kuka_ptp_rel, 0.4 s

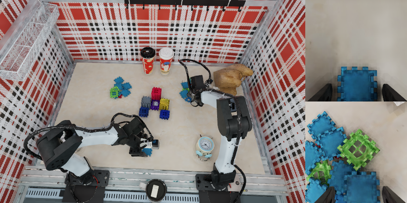R joints 12 114 70 -14 16 46, 470 -247 33, 56 -16 -81, -55 -81 -22, 62. L joints -51 86 36 -16 20 41, 141 35 19, -4 -52 -86, -99 10 -2, 64. Camera -169 -8 942, 54 2 -84, 4 -100 0

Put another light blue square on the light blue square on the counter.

R: PTP_REL {A1 0.03, A2 0.01, A3 0.04, A4 -0.07, A5 0.01, A6 0.03}
R: GRIP(63.2)
L: PTP_REL {A1 -0.02, A2 -0.10, A3 -0.26, A4 0.37, A5 -0.04, A6 -0.10}
L: GRIP(64.5)
